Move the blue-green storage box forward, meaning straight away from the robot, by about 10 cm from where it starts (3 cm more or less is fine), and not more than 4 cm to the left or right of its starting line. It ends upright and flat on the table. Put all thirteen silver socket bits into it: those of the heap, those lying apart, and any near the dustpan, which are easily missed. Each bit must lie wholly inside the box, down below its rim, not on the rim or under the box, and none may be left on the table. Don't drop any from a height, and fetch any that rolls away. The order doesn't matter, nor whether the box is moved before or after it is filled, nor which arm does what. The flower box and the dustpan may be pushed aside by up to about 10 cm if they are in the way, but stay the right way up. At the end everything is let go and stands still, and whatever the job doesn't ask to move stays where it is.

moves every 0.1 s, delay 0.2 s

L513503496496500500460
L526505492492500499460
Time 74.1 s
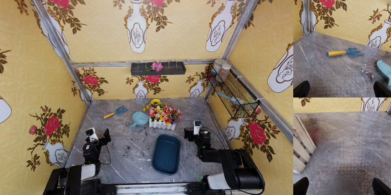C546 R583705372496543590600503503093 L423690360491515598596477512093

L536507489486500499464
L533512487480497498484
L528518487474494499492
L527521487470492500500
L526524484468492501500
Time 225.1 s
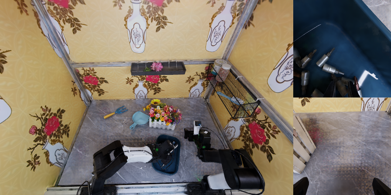C546 R583705372496543590600503502093 L538720332547584528557495418018

L516500504505501495514
L513500503504501496513
L511500503504501497511
L512494505505501495500
L513491505506501494500
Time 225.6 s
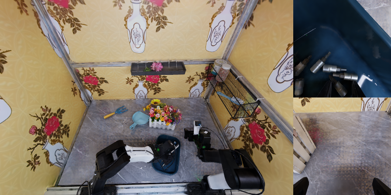C546 R583705372496543590600503502093 L540722332547584527557495418030

L513491505505501494500
L511491505505500495500
L509492506504500496500
L506492506503499496500
L504494505503499497500
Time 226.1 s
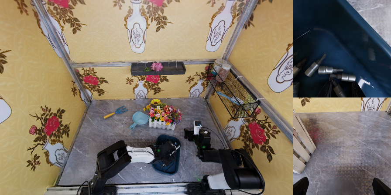C546 R583705372496543590600503502093 L542722331549582528555495417030

L502496504
L500498502
hold
hold
hold
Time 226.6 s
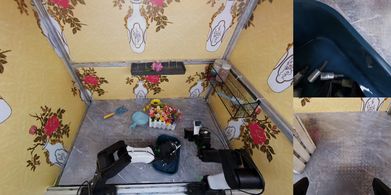C546 R583705372496543590600503502093 L543720333551580531556496417030

hold
hold
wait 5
L494489494500503504500
L487480488501506507500
L484472480502511512500
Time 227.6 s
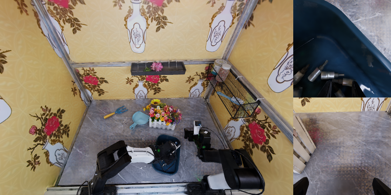C546 R583705372496543590600503502093 L543721333551581530556496417030

L484465476504514514500
L485468475504517517505
L485471476504518519505
L482474477503518520500
L480475477502519520500
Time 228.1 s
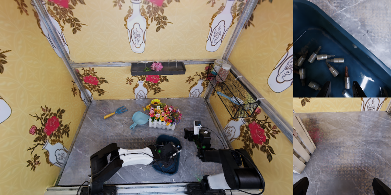C546 R583705372496543590600503502093 L538712324541588525541507409034

L479474477501519520500
L479474477501520519500
L478474475500520519500
L476476474500520519500
L475480472499520519500
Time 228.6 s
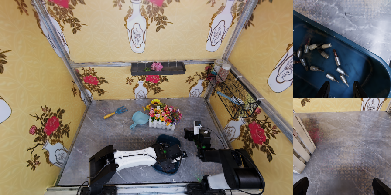C546 R583705372496543590600503502093 L534704315526595518516514402034

L474484470498521519500
L476500473497521519500
L479511478496519518500
L483516486496514515500
L489520492497510511500
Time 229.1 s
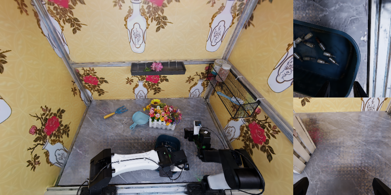C546 R583705372496543590600503502093 L529700305512599512488514402034

L493518495497507508500
L496517496497506506500
L495519496497505506500
L495518496497503505500
L496517496497502504500
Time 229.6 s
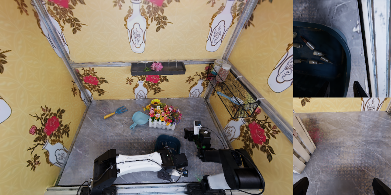C546 R583705372496543590600503502093 L527706304505599511478512403034

L497515497497501504500
L498516497497501503500
L497517497497501503500
L496514497497501503500
L496511497497500503500
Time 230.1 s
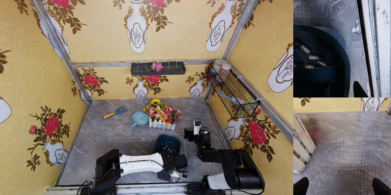C546 R583705372496543590600503502093 L527709304504599511476511403034

L497508497497500503500
L496508496497500503500
L495508496497500504500
L495508496497500504500
L495507497497500504500
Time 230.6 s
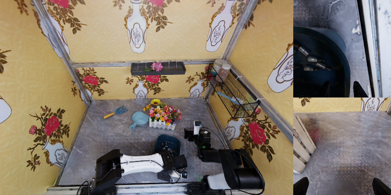C546 R583705372496543590600503502093 L527710304504599510476511404034

L497503498
L498500498
L499498499
L500498499
L501498500
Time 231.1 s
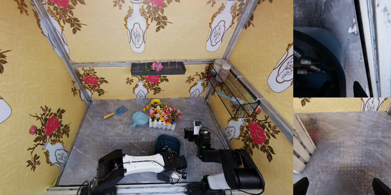C546 R583705372496543590600503502093 L526713303501600508475508403034

L502498501
L502498501
L502498501
L502499500
hold
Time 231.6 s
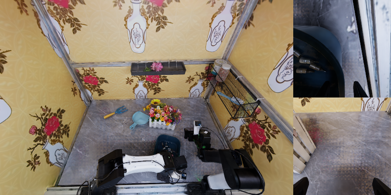C546 R583705372496543590600503502093 L526712303501600508475507403034

hold
hold
hold
hold
L500500501500500499466
L500500501500500499466
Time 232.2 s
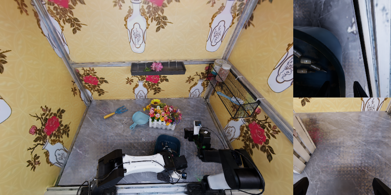C546 R583705372496543590600503502093 L526712303501600508475508403034

L500500500500500499486
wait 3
L499497511
L499494521
L499494531
L500494539
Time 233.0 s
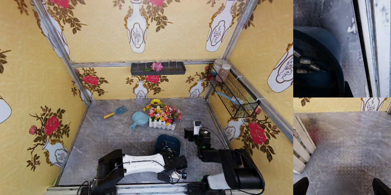C546 R583705372496543590600503502093 L526712304501600507474507404005

L501496542
L501497538
L501498527
L501498523
L501498520
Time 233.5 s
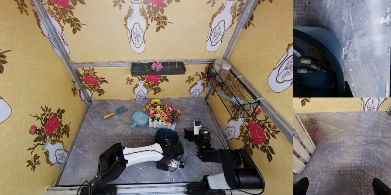C546 R583705372496543590600503502093 L526711317502600507476508403005

L501498520
L500498519
L499499516
L500500513
L500501513
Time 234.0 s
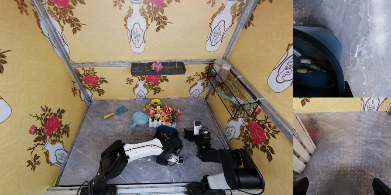C546 R583705372496543590600503502093 L526711323502600508474508404005

L500503514501499501496
L500504516
L500504514
L499503512
L499503510
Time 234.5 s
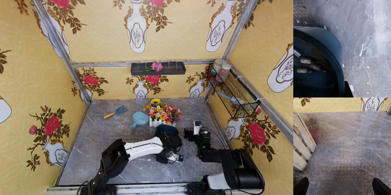C546 R583705372496543590600503502093 L526711325502600508474508404005

L499503509
L499502509
L499503509
L498502508
L498501505
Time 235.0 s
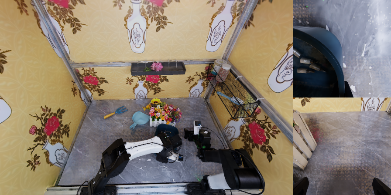C546 R583705372496543590600503502093 L526712326502600508474508404005

L498501502
hold
hold
L499500500500499500530
L499500500500499500530
L499500500500499500522
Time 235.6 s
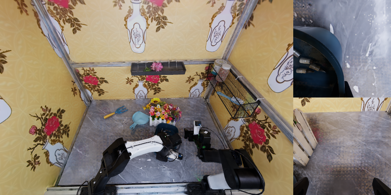C546 R583705372496543590600503502093 L526712328502600508474508404012

L501499497
L502499496
L502499496
L502499496
L498485496
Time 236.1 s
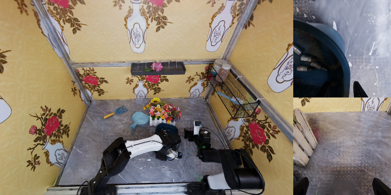C546 R583705372496543590600503502093 L525712329501600508476509403034

L495471495500500499500
L485466492500499498500
L477462490500499496500
L467465487501498494506
L461474484500498495506
L460483484499498495500
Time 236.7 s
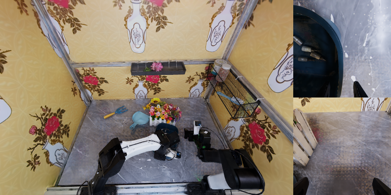C546 R583705372496543590600503502093 L521706327502600508476509403035

L464488487499497494500
L466490489500497493500
L467490489500497492500
L469490489500497492500
L472491490500498492500
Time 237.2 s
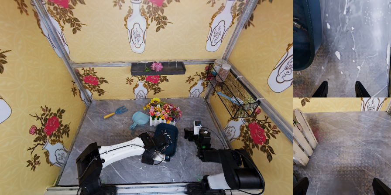C546 R583705372496543590600503502093 L502701319503600508480508402040

L480493492500498493500
L484494493500499494500
L487495494500500495500
L487496495500500495500
L489496495500500495500
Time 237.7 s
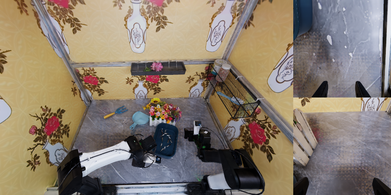C546 R583705372496543590600503502093 L493699316507599508483510402040

L492496496500500495500
L493496496500501496500
L493497497500501496500
L492497496500501496500
L492497496500501496500
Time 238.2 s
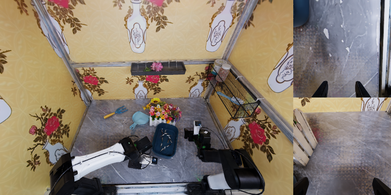C546 R583705372496543590600503502093 L489698314508599509485510402040

L495497497500501496500
L497497498499501497500
L499498498499502497500
L499498498499502497500
L499498498499502497500
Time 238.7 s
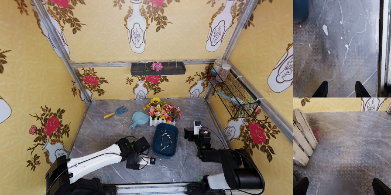C546 R583705372496543590600503502093 L487698314509599509486511402040

L499498498
L499499498
hold
hold
hold
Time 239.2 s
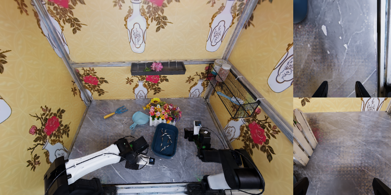C546 R583705372496543590600503502093 L486698313511599508485510402040

hold
hold
hold
hold
hold
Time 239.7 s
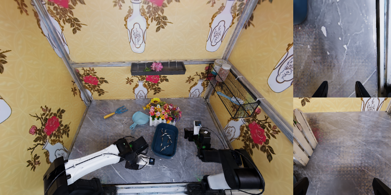C546 R583705372496543590600503502093 L486698313512599508484510402040

hold
hold
hold
hold
hold
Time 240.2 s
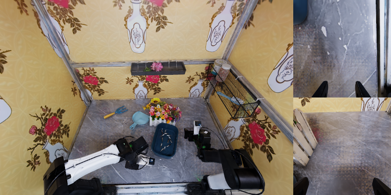C546 R583705372496543590600503502093 L486698313512599508484510402040

hold
hold
hold
hold
hold
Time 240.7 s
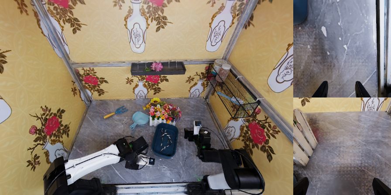C546 R583705372496543590600503502093 L486698313512599508484510402040

done
